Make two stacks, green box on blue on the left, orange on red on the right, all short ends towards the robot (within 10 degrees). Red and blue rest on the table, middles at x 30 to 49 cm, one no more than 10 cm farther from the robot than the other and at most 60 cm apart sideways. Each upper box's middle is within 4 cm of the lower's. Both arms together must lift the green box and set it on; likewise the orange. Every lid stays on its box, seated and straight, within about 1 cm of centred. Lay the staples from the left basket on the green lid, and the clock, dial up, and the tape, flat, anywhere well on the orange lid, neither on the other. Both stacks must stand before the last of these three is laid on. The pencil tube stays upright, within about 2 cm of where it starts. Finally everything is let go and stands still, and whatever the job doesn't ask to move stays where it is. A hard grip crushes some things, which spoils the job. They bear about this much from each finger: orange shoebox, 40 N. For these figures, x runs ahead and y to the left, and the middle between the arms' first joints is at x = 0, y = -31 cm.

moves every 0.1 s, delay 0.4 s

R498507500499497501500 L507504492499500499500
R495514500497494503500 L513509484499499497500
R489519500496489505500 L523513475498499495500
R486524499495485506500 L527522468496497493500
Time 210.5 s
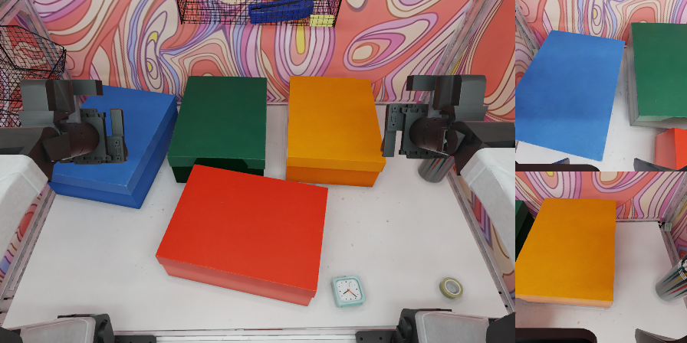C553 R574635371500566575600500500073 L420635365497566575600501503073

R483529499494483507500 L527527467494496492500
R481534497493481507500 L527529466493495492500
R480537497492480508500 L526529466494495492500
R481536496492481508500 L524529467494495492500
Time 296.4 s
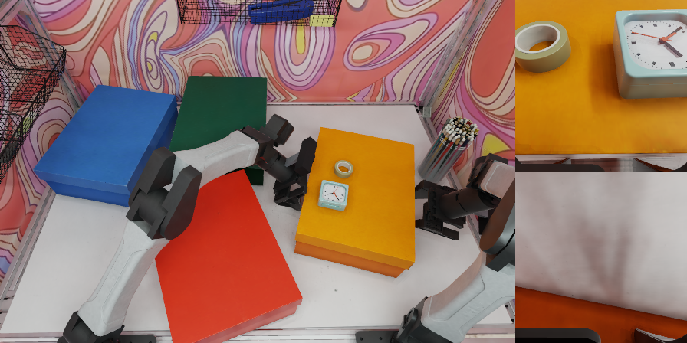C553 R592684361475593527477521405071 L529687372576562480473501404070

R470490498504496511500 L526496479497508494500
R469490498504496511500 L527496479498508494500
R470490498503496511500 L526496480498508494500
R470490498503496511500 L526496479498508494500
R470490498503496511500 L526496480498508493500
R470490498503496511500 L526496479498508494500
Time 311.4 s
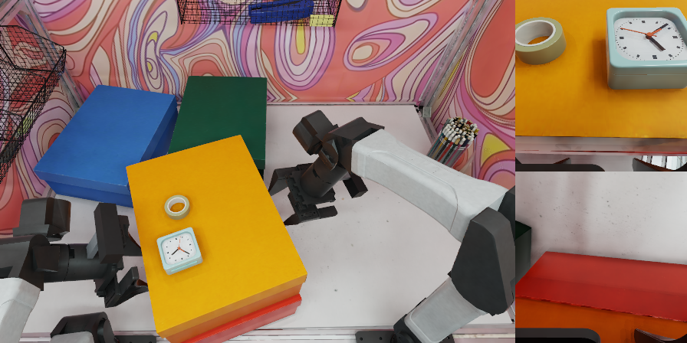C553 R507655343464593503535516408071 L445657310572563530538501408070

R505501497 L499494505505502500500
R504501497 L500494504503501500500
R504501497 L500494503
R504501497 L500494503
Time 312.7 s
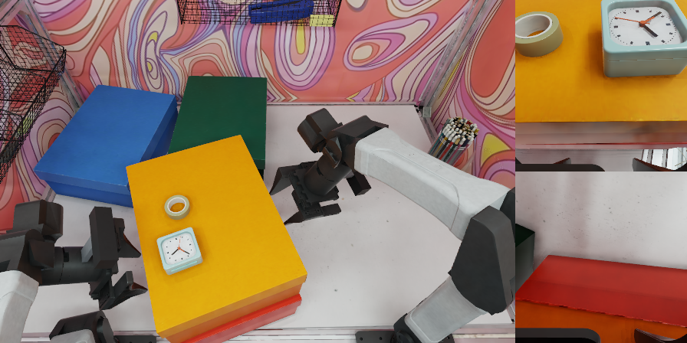C553 R509655344465593503536516408071 L444657310572563531537504407070

R502501497
R502500498
R501500498
hold
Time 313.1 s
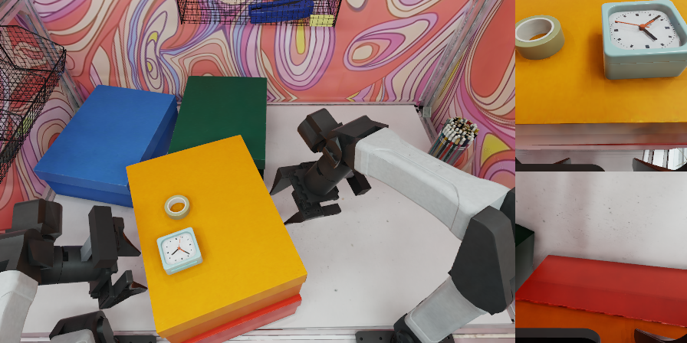C553 R509655343465594503536516408071 L444657310572563531536504407070

hold
hold
R502502498501498502500 L495499502497497500500
R504504497502496504500 L491498504494495500500
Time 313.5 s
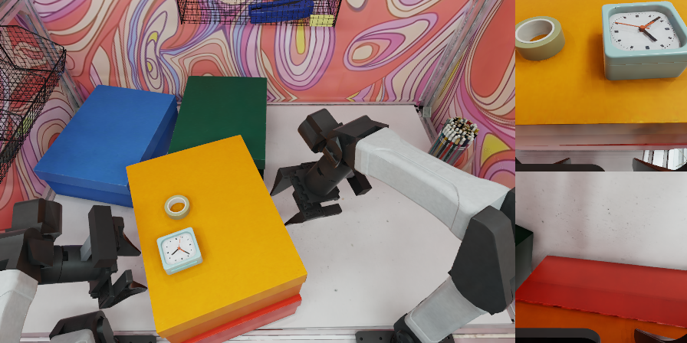C553 R509655343465594502537516408071 L444656310572562531536504407070

R509507494502491506500 L485496508489492500500
R513508491503487507500 L482495510486490500500
R514506489504483509500 L480498510484488500500
R514506487505481510500 L480501506482487500500
R513507484505479510500 L483505501480486499500
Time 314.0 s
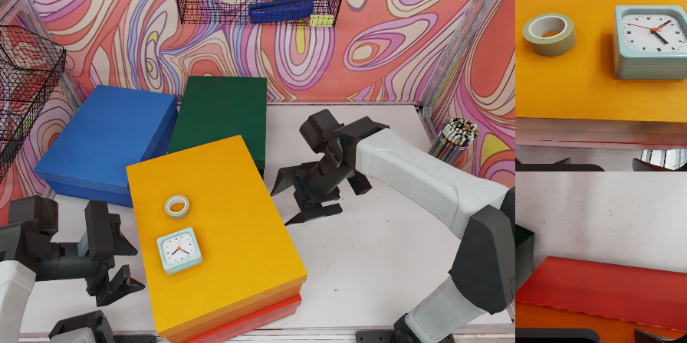C553 R511657344464593502539517409071 L442655311571563530542496409070

R512509483505478510500 L485506498479486499500
R510511482505478511500 L489511493478485499500
R508514483504479511500 L493514489478485498500
R508515481503479511500 L495516487477484498500
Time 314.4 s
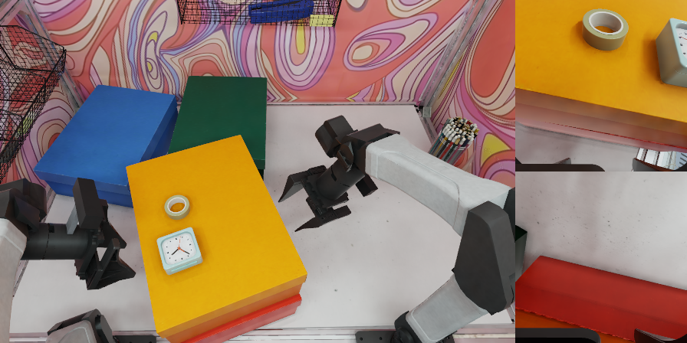C553 R517661342457590498550521416071 L436654315570566527552478417070

R507515481503478511500 L497519486476483497500
R507516481503478511489 L500520484475483497490
R507517481503478512489 L501520484474483496490
R506516480504478512488 L502519485474483496486
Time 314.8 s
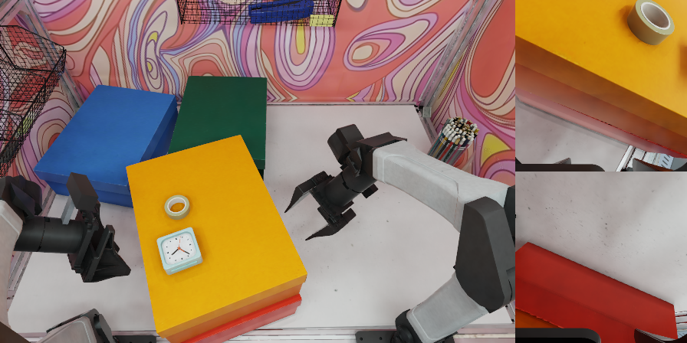C553 R520664338450586492563530428071 L434656315569568524562462431070

R505516480504478513493 L503520486474482496493
R503515479504478513484 L505520485474483497484
R503516479504478513493 L507520485473484497493
R501516477504478513483 L509521485472484497483
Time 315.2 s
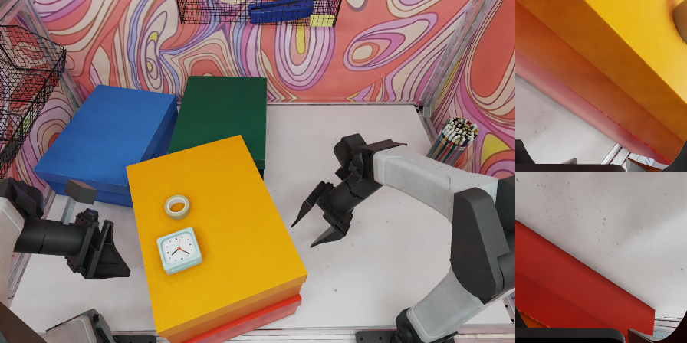C553 R523669333444581483573538443055 L434660312569569520569445452054

R499515475504477513493 L510522485471485497493
R497515475505478512484 L511522484471486498484
R497515476505479512495 L512522485471487499494
R496515474504479512487 L512523485471487500487
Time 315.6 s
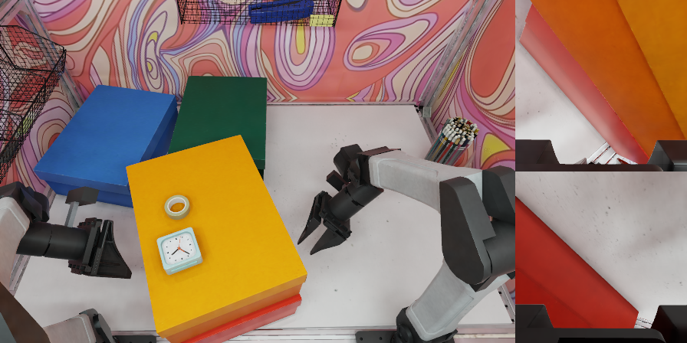C553 R525673327440575473578550463027 L435665310569570515572433480027

R495516475504479512500 L513524485470487501500
R495516474504479512494 L514526485470486501494
R494515475504479512500 L515525485470486501500
R496511480502485509500 L512518485477489501500
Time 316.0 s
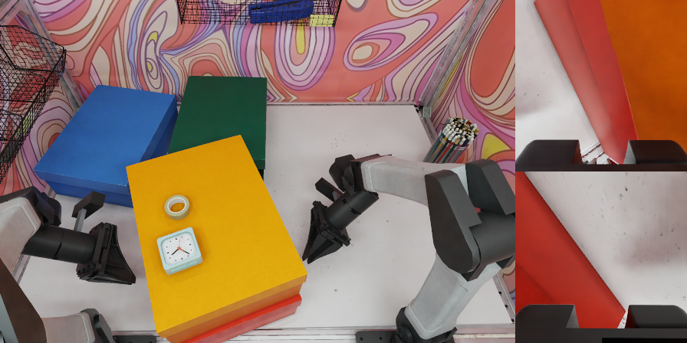C553 R525676322438571465579558479012 L437669309570571508571430502012

R496510482502487509500 L512516486480490500500
R497510483501489508496 L511515488483491500496
R496510483500489508500 L512516488483492499500
R497509484500491507500 L512513488484493499500
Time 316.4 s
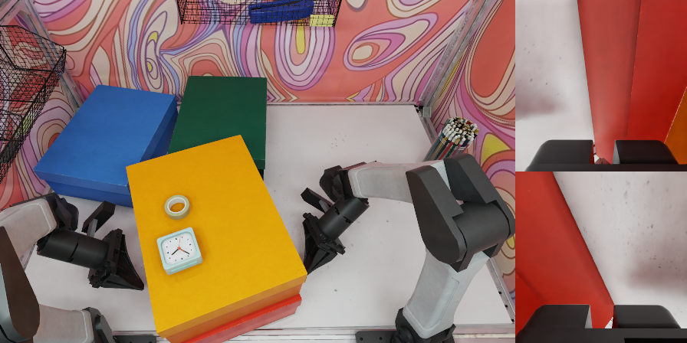C553 R524680316439566455574567497001 L441676308570571500568433529001

R497506488500493505500 L510509489488495499500
R498504489500494505500 L509507492490496499500
R498503490500495506500 L509508495491495499500
R499502490500495506500 L509509496491495499500
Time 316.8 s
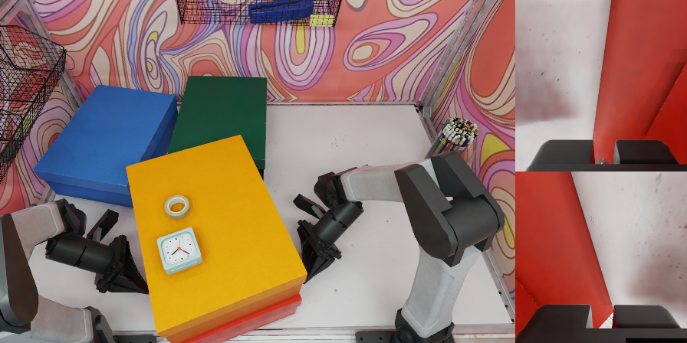C553 R523682313439563451570572505000 L443680307571571497565437542000

R499501489500494506500 L509509495490494499500
R499502490499495505500 L508507493491496499500
R499502490498497503500 L508505491493497499500
R499502491497498502500 L507504490495499499500
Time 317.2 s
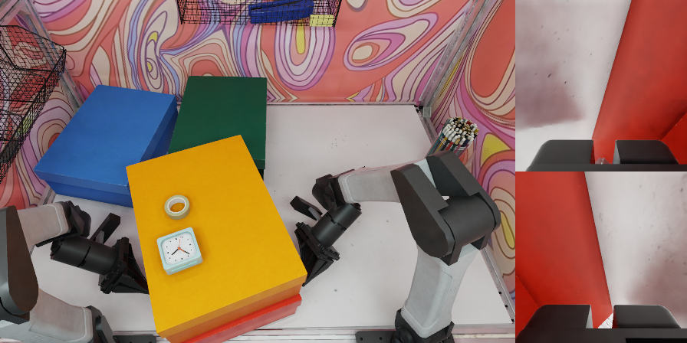C553 R523683312438561450566575510000 L443682309571571497563439548000

R499502491497498501500 L506504490496499499500
R499502491497498500500 L506504490496500499500
R500502491497498500500 L506504490496500500500
R499502491497499500500 L505504491496500500500
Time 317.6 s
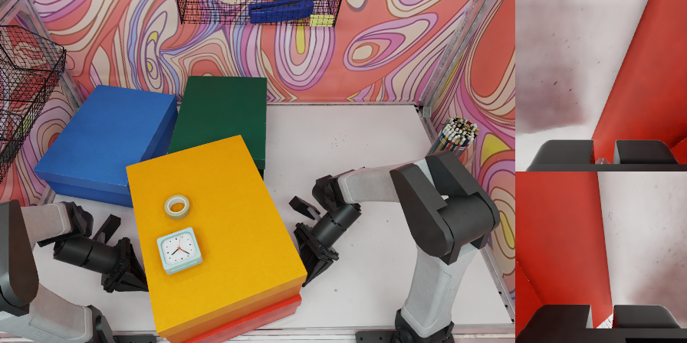C553 R523683312437560450563577513000 L444682309571570496561440552000

R499502491497499500500 L505504491496500500500
R499502491497499500500 L505504491497500500500
R499502491497499500500 L505504491497500500500
R499502491497499500500 L505504491497501500500
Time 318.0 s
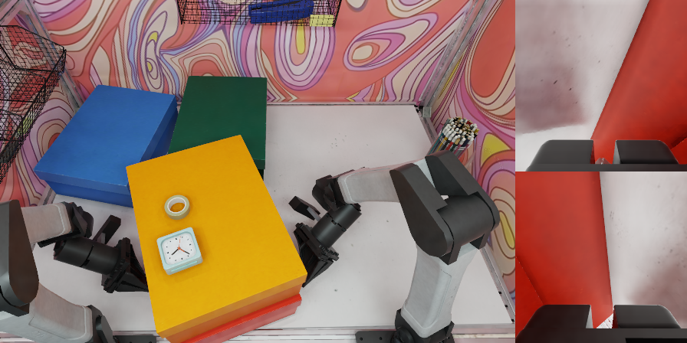C553 R523683312437560450563577513000 L444682309571570496561440552000

R499502493 L505504491497500500500
R499501497 L505504491497500500500
L505504491497501500500
L505504491497501500500
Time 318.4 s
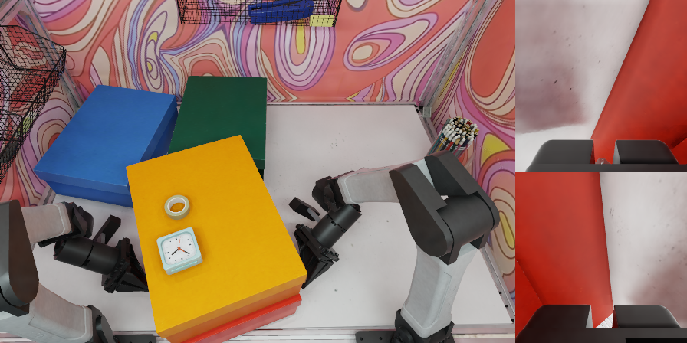C553 R523683310438559448563577512000 L444682309571570496561440552000

L505504491497501500500
L505504491497500500500
L505504491
L504503492
L503503494
L503503494
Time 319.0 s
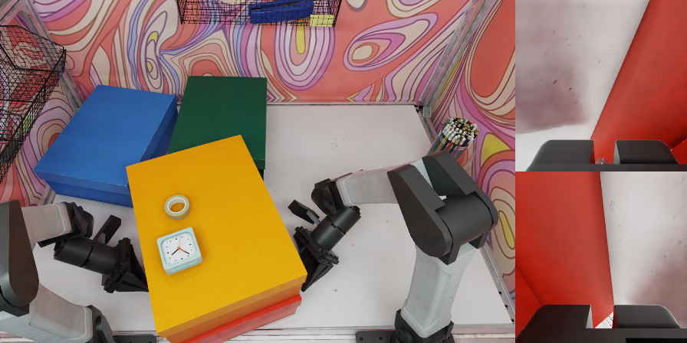C553 R523683310438558448562577512000 L444682309571570496561441552000

L502502495
L502501496
L502501497
L502501497
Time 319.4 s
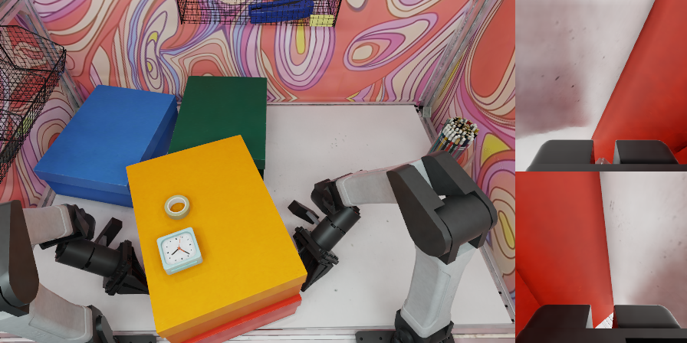C553 R523683310438558448562577512000 L445683307572570495561441554000

R496499499 L504502497
R492497498 L507502498501501501500
R488495497500500500500 L512500500
R486492497501501501500 L516498502500499499500
R487490498500502502500 L517493503499497495500
R489487499499503503500 L516489503498495492500
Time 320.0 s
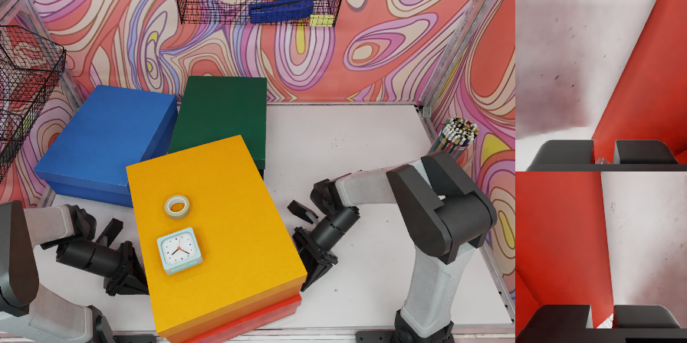C553 R522683310438558447562577513000 L446683308571570495562442553000

R493486500499503504500 L515488503499495491500
R494486500500503505500 L515488503500496491500
R504489501503503504500 L518490502501499494500
R511491502504503504500 L523490503502501494500
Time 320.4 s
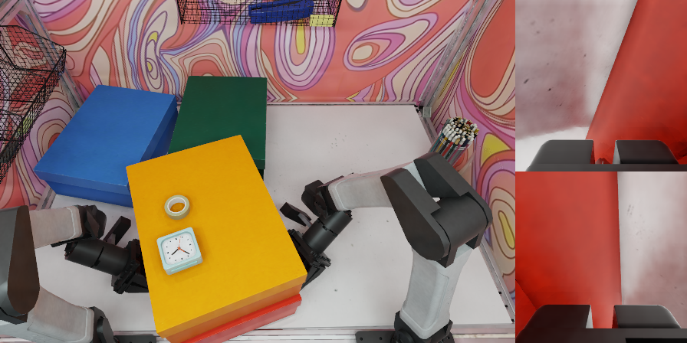C553 R518683308438557446562578511000 L450682309573568495560440553000

R516492504505504505500 L527490503501502494500
R518493506507503506500 L528489502499501494500
R519492506508504506500 L528489501499501495500
R520493506509503506500 L528489502500500495500
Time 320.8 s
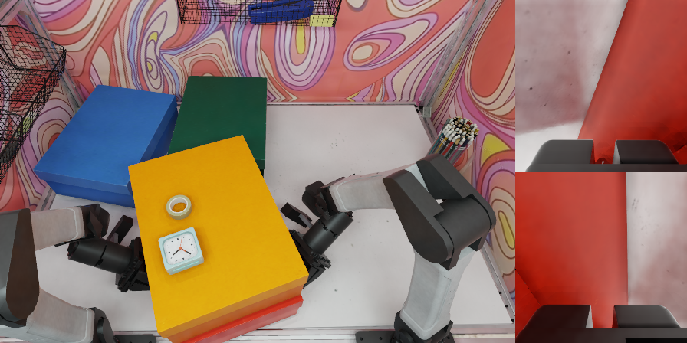C553 R520682307436557448562578509000 L453681310573568496560438550000

R521493505509504506500 L529490502500500496500
R521493504509504507500 L528491501499500497500
R522494503510504506500 L528492501498500498500
R522494503510504506500 L527493501499499498500
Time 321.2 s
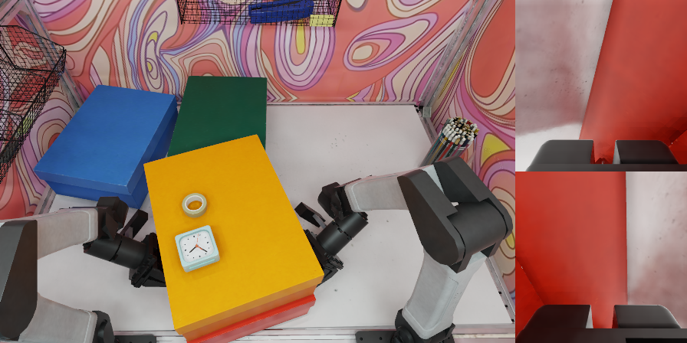C553 R526682308433557453561579510000 L459681312573568495563436544000

R522494503510505506500 L526494504500499499500
R521495504510505506500 L525495504500499499500
R521496504510506505500 L525496506500499500500
R522496503511506505500 L526496508501499500500
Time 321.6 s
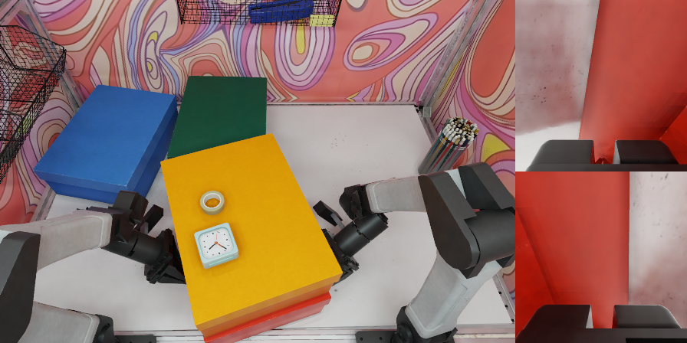C553 R534682309429558460559580510000 L467681313572569495565435540000

R523497503511507504500 L527496511502498500500
R523498503511507503500 L528495513503498500500
R523498503511508502500 L529494515504498500500
R524498502511508502500 L529493517505498500500
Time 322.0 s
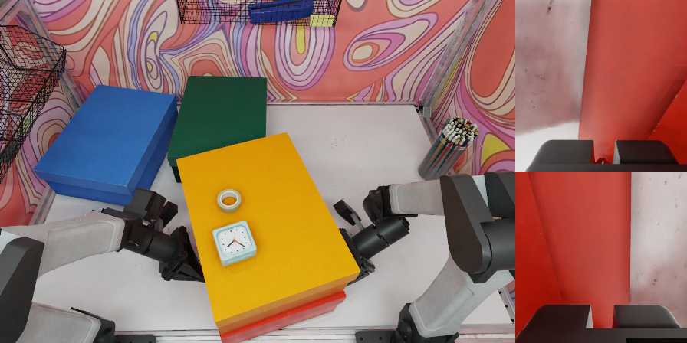C553 R541682310424557469557581510000 L474681314572569496565433536000

R524498502511509502500 L529493518506497500500
R524499502511510501500 L529494518507497499500
R524499502511510500500 L529494518507497499500
R524499502511511499500 L529494517506497499500
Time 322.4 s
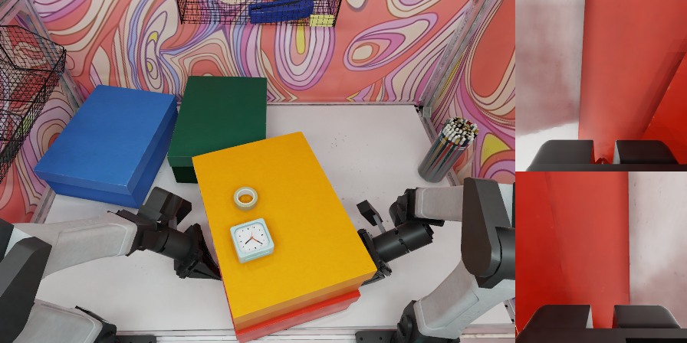C553 R549682311419557484556582509000 L483681317573569499565431532000

R524499501511512499500 L529494517507497499500
R524499501511512499500 L529494518507497499500
R522499502511513499500 L529494518507497499500
R522499503511513498500 L529494519508497498500
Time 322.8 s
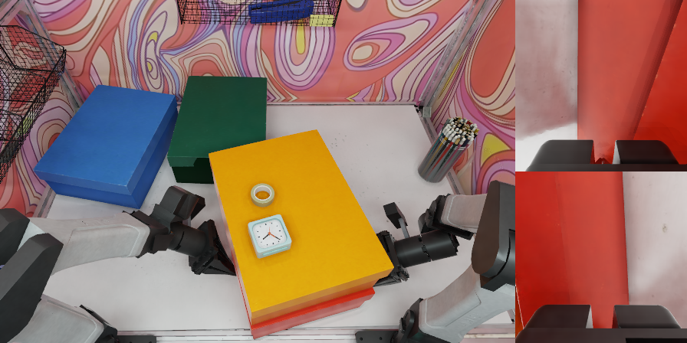C553 R557682312417556502556582507000 L491681319573568503565429527000

R521498503511514498500 L529494519509498498500
R520497504511515498500 L530494518509498498500
R519497505511515498500 L529494518509498498500
R517497505510514498500 L528494518509498498500
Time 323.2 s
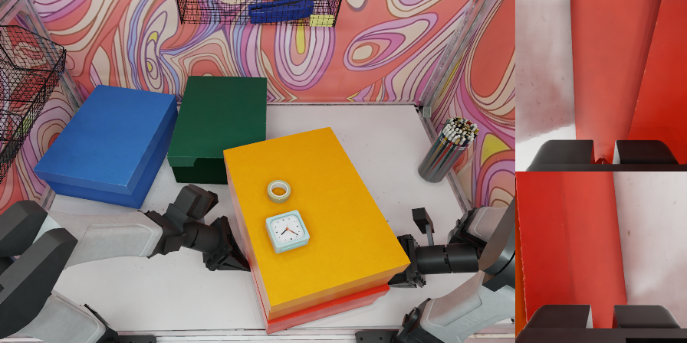C553 R564682314419556519557582505000 L497681322575566506564426523000

R516497506510513497500 L527495517509498498500
R515498506509512497500 L526495517508498498500
R511498504507508497500 L521495514506498498500
R508498504506507497500 L519495513506498498500
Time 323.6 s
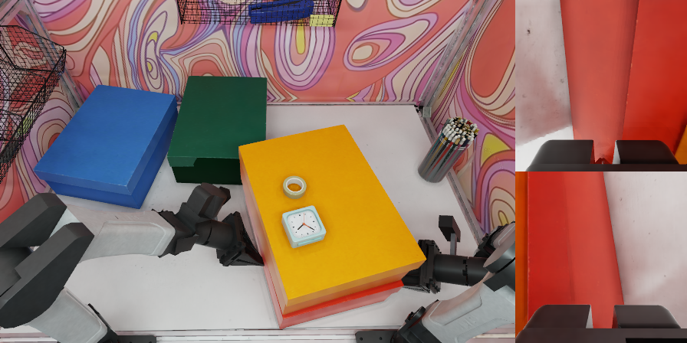C553 R571682316426554540559581501000 L505680325576564511562423516000

R508498504506507497500 L518495512506499498500
R506497503505505498500 L517495510505499499500
R505497502505505498500 L516495510506499499500
R506497502505505498500 L517495510507499498500
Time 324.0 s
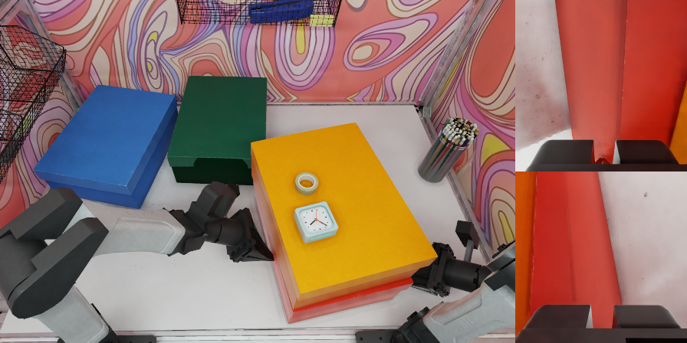C553 R575682317431553549561579500000 L509680327577562514561422512000

R505498502504505498500 L516495510506500498500
R505498502504505498500 L517495510506500498500
R506498503504505498500 L517495510507500498500
R505498502504505498500 L517495509506500499500
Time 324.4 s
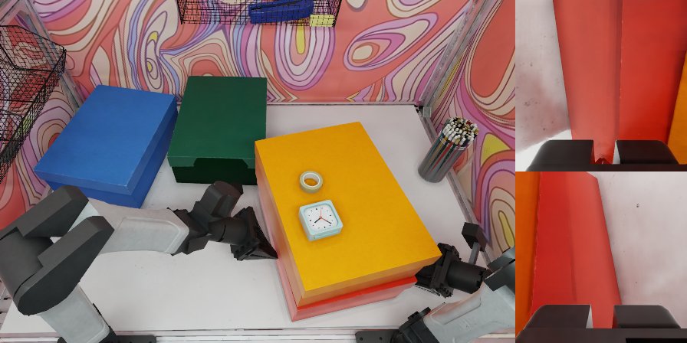C553 R577682318434552554562579499000 L511680329578561516560421510000

R503498501503503498500 L514496508505500499500
R501498500502502498500 L512495507505500499500
R500498499 L511496506504500499500
R500498499 L511496506504500499500
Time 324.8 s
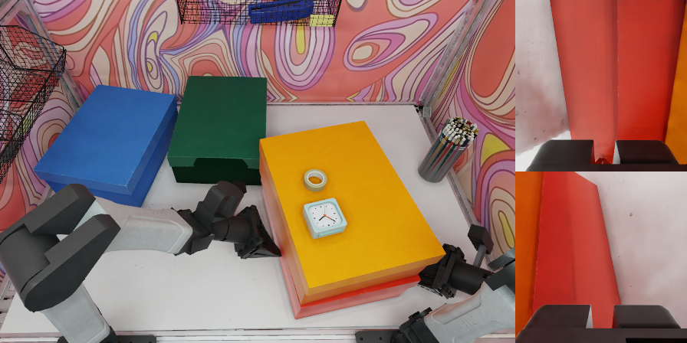C553 R579682319437551559562578498000 L513680330578560518560420508000

R500498499 L511496506504500499500
R500498499 L511496505504500499500
R500498499 L511496505504500499500
R500498499 L511496505504500499500
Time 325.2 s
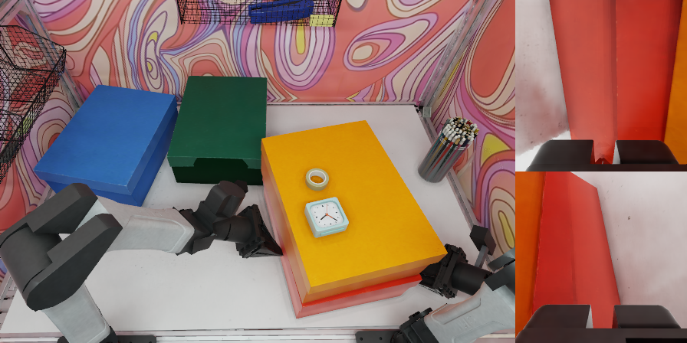C553 R579682319438551560563578498000 L513680330578560518559420507000

L510496505504500499500
L510496505504500499500
L510496505503500499500
L510496505503501499500
L510496505503501499500
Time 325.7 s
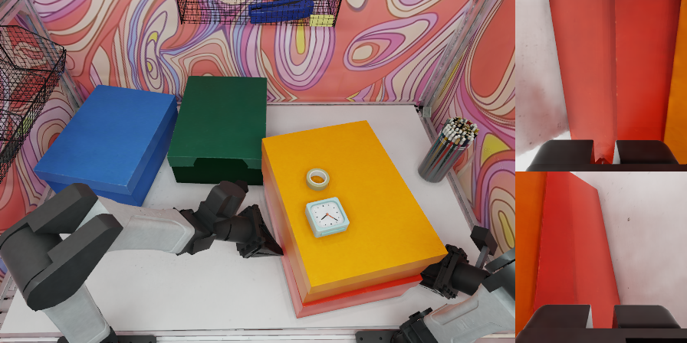C553 R580682319439551561564577499000 L513680330578560518559420507000

L510495505503500499500
L509495505503500499500
L509496505503500499500
R497500500499499502500 L510495501502502499500
R495502501499498503500 L511494498501503498500
R495500501499499505500 L514493499501503498500
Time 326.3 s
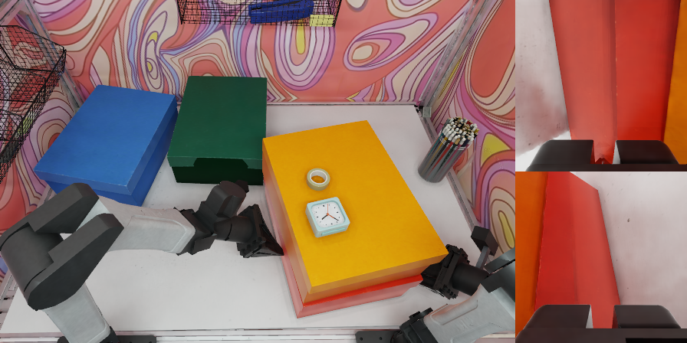C553 R580682319440551561564576499000 L514680330578560518559420507000

R495499501499499507500 L516493499501503497500
R497498503500500507500 L518492500501503497500
R498498504501501506500 L520491501502502497500
R502498508502503504500 L523491505506503496500
R505498512503504503500 L524492507511504495500
R506497516504505502500 L527492510515504494500
R506496518504506502500 L527492511517505494500
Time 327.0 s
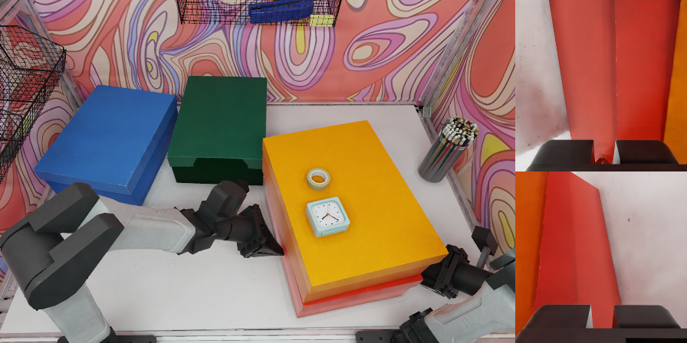C553 R580682319439550561563578500000 L514680331578560518559420507000

R505496519504506503500 L527492513518505495500
R503495519505505503500 L527493514518504495500
R500500500500500500500 L500500500500500500500
R500500500500500500500 L500500500500500500500
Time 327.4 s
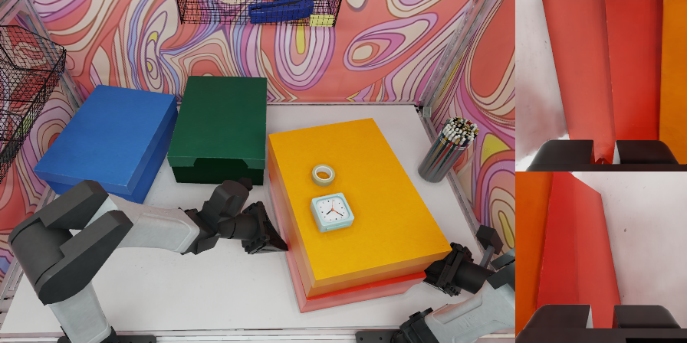C553 R583682323442548566564577500000 L517680334581554523556417498000

R498501499 L499498497
R501503501 L502493500
R502503501 L502493500
R502503501 L502493500
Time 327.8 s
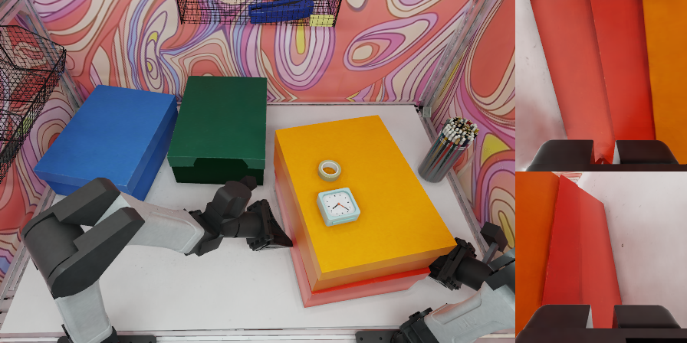C553 R583681325443545569563578500000 L518682335581554524557418494000

R502503501 L502493500
R502503501 L502493501
R502503501 L502493501
R502502501 L502494500
R502502501 L502494501
L502494501
L502494501
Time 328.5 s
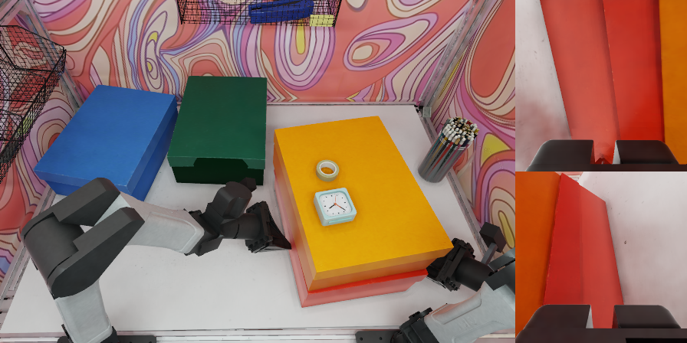C553 R583681325443546569563578500000 L518682335581554524557418494000

L502494501
L502494501
L501494500
L501495500
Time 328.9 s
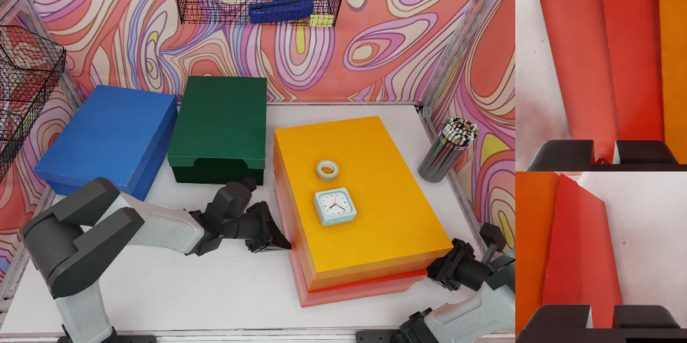C553 R583681325444546569563578500000 L518682335581554524557418494000

L501496500
L501496500
L501496500
R504500499 L494493497501499499500
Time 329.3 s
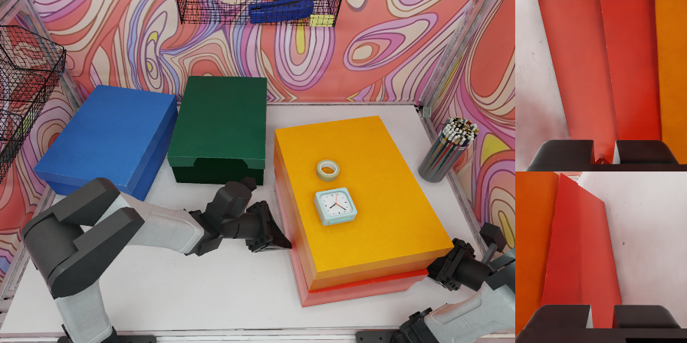C553 R584681325444546569563577500000 L518681335581553524556417494000

R507500498 L487490494502499500500
R515500499501497499500 L478496494504498504500
R521500499502495498500 L472507494504498508500
R514502501503495496500 L486516499503498508500
R503502501504497494500 L501518505503499506500
R493502500503498495500 L509519507502499504500
R488502499503499497500 L513523508502499504500
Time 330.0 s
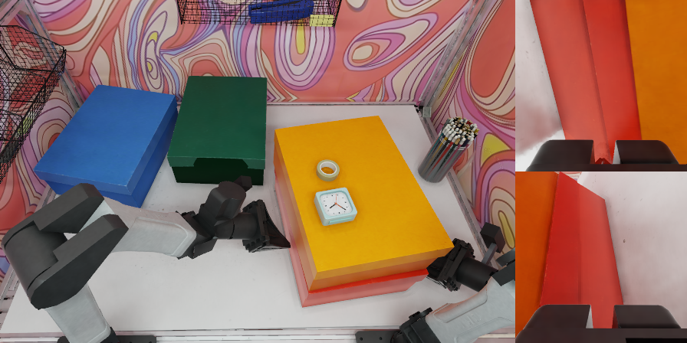C553 R585681325440544567559581500000 L516677333582551526554416492000

R486498499502500500500 L515513506502499503500
R488495500502501503500 L516501506502500500500
R488493501502502505500 L516491508503500498500
R485491501501502507500 L516490508503500497500
